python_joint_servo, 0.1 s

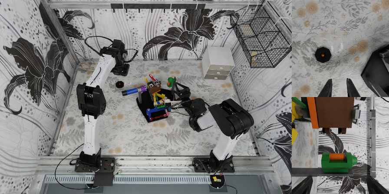R joints 23 106 24 83 -6 -91, 384 -125 151, 88 48 2, -2 0 100, 85. L joints -13 130 128 -70 5 0, 492 180 153, 28 -13 -95, -25 -97 6, 21. Camera -125 39 903, 52 1 -86, 0 -100 -1
right.servo_j([0.394, 1.847, 0.413, 1.446, -0.110, -1.583])
right.gripper.move(0.085)
left.servo_j([-0.226, 2.275, 2.230, -1.230, 0.095, 0.008])
left.gripper.move(0.021)

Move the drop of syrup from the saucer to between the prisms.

right.gripper.move(0.086)
left.servo_j([-0.186, 2.303, 2.131, -1.132, 0.049, -0.012])
left.gripper.move(0.023)
